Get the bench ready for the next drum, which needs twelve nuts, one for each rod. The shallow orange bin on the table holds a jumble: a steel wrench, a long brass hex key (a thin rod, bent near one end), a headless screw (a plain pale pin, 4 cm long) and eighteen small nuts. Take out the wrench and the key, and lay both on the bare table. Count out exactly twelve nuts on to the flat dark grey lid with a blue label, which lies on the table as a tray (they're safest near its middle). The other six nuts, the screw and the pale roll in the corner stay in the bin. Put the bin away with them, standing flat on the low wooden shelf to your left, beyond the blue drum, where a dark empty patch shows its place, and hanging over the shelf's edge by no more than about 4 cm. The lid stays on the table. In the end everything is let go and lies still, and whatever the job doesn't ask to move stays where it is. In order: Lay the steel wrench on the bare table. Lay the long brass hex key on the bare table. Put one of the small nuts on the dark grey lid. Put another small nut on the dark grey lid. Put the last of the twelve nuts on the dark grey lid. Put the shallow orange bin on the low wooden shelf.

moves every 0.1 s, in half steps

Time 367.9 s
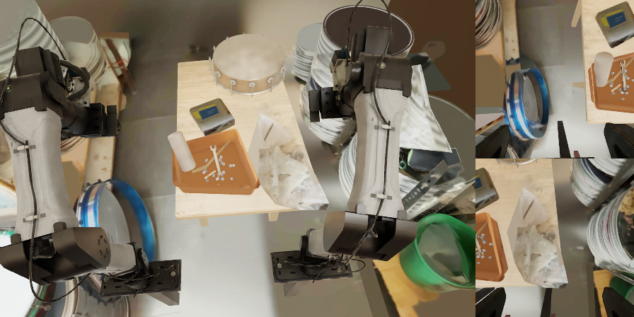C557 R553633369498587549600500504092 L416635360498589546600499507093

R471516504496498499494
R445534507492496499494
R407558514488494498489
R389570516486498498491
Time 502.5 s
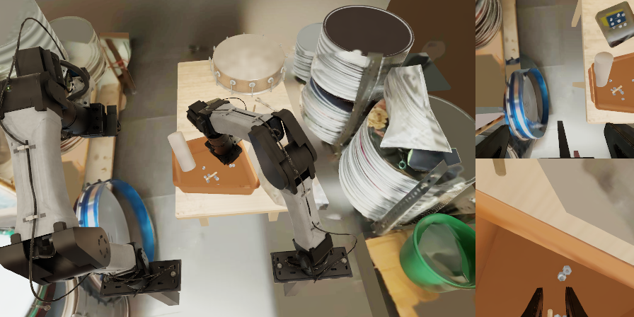C557 R490700379515598516569501428023 L416635360498589546600499507093

R505516478
R505514478
R505514480
R505514480
R505514480
R505514480
R505514480
R505512480
R505514480497498496500
R505514480
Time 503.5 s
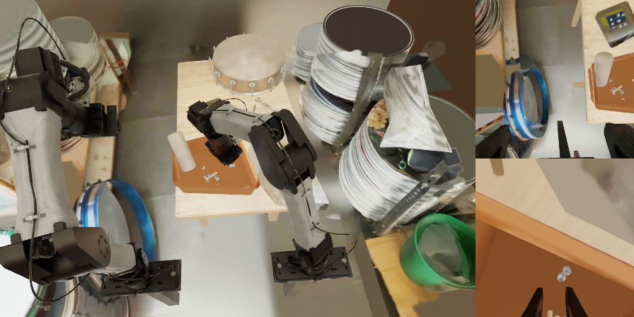C557 R490700379515598516569501427023 L416635360498589546600499507093

R505514480
R505512480496496497500
R505514480497496496500
R502510484
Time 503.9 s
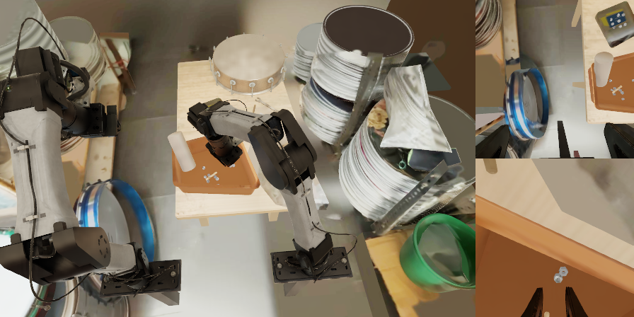C557 R490701378516598515569500427023 L416635360498589546600499507093

R502506486
R502506486
R504508488
R504508488
R504506488
R504508488
R504508488
R504506488
R504506488
R504514486498512498500
R504522484498526498500
R504528484498536498500
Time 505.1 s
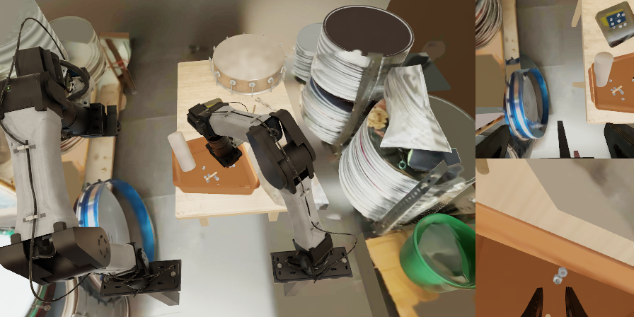C557 R490702378517598514565500424023 L416635360498589546600499507093

R502530484498542498500
R497530490500532500500
R495530491500518500500
R495518493502508502500
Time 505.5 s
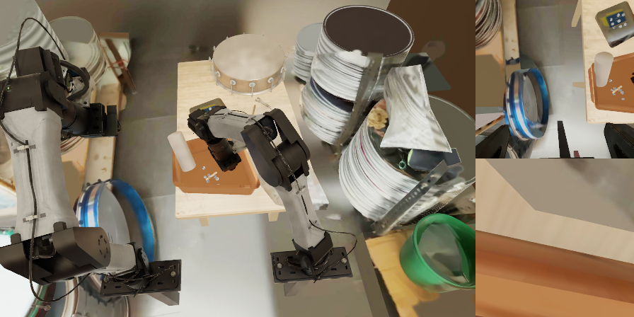C557 R491707377520597510551499414023 L416635360498589546600499507093

R497514494
R497514494
R497514492
R497514492
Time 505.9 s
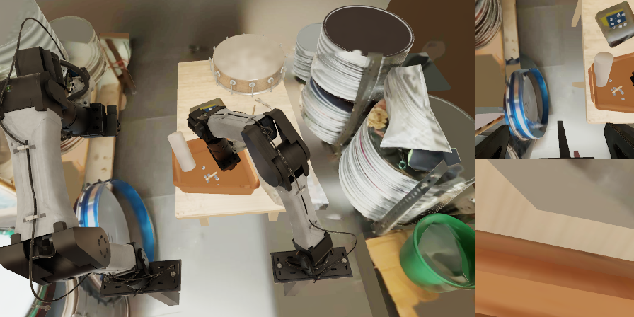C557 R491707377519597511550500413023 L416635360498589546600499507093

R500514488
R500514488
R500514488
R502512488
R502514488
R500514488
R502514488
R502514488
R502514488
R500514488
R502514488
R502514488
R502512488
R502512488496498497476
R502512488496498497476
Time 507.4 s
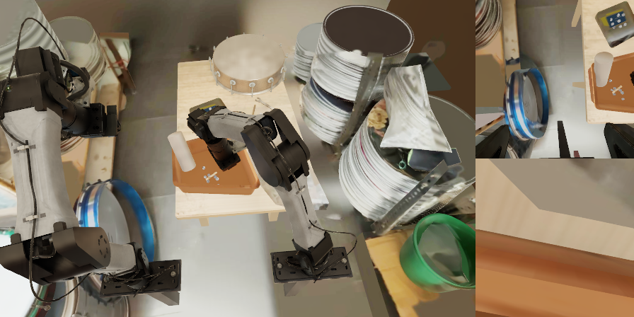C557 R490707378519597512549501413007 L416635360498589546600499507093

R502514488496498497493
R502512486496498497493
R502512486496498497493
R502514486
R502514486
R502514486
R502512486
R502512486
R502512486
R502512486
R502512486
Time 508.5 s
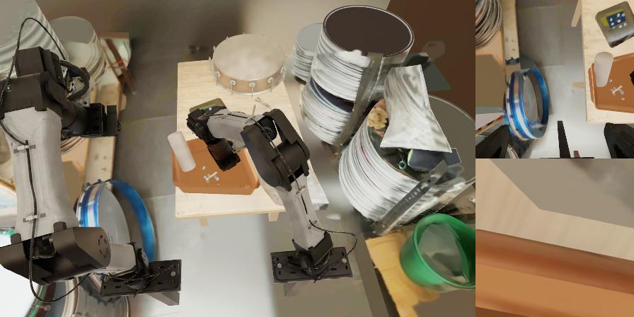C557 R490707378520597512550501413007 L416635360498589546600499507093

R502512488
R502512486
R502512486
R501482492498488498493
R501450496500478498493
R496402516504458497493
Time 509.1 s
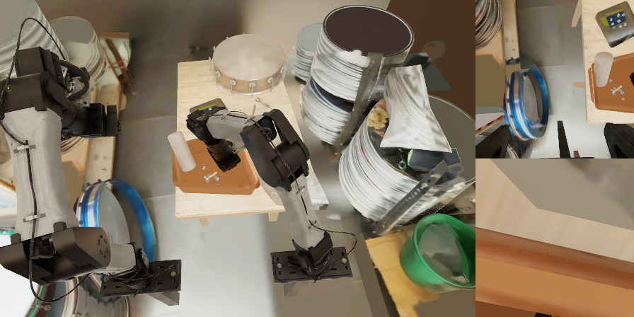C557 R491706376522597510554497416007 L416635360498589546600499507093

R489354541514442500493
R473340581527426508493
R475348602533414508493
R484386609532406500493
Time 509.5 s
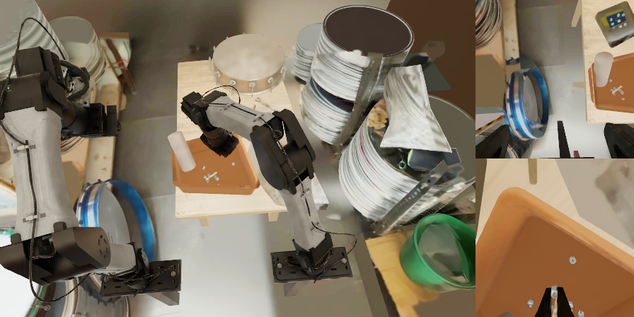C557 R487691384514597522579503439007 L416635360498589546600499507093

R493416616531404496493
R494432620529402492493
R490442624530400490493
R482460621528398489493
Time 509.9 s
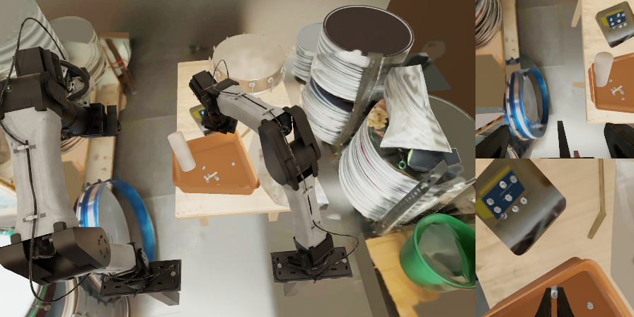C557 R484685403499592540597510480007 L416635360498589546600499507093

R483484613524398487493
R482508607520398486493
R478518610521400491493
R477528600521414493493
